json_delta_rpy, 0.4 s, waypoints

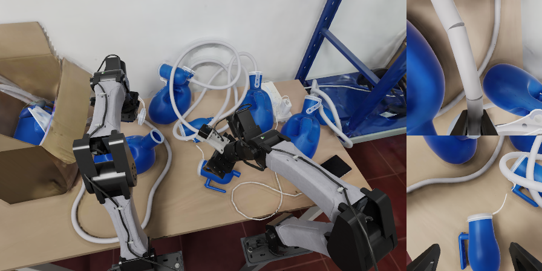R 261 -45 149, 39 50 -78, 78 -62 -1, 84. L 482 201 167, 38 -2 -93, 89 -29 36, 15. Camera -117 56 793, 59 -11 -80, -19 -98 0

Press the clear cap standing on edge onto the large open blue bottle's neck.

{"right": {"position": {"x": 0.1, "y": 0.1, "z": -0.2}}, "left": {"position": {"x": -21.6, "y": -53.7, "z": 65.3}, "rotation": {"roll": 16.7, "pitch": -6.8, "yaw": -36.7}, "grip": 0.00}}
